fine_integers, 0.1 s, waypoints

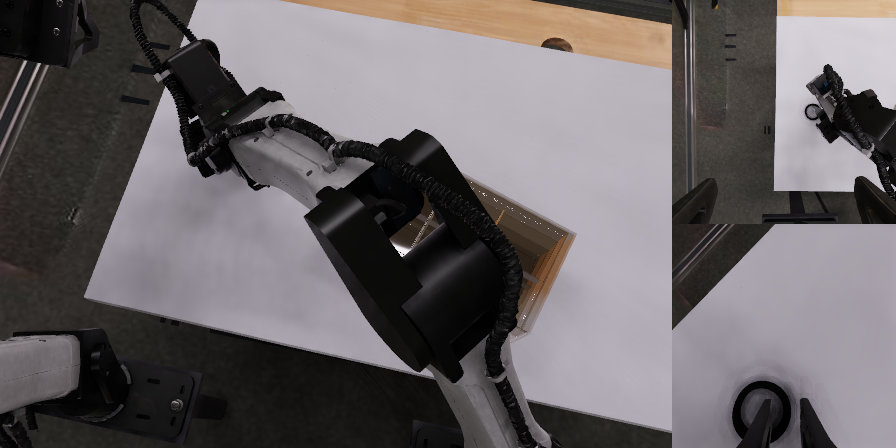R 343 180 28, 40 34 -85, 65 -76 -1, 21. L 276 276 308, 44 -1 -90, 0 -100 2, 94. Camera 14 -40 709, 33 7 -94, 20 -98 0
34300,17993,2822,-26761,-9770,-7555,2074,27590,27609,30840,30451,98,7023,9400

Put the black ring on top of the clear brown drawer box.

33675,17241,1332,-27067,-9762,-7179,2200,27586,27605,30845,30450,93,7025,9400
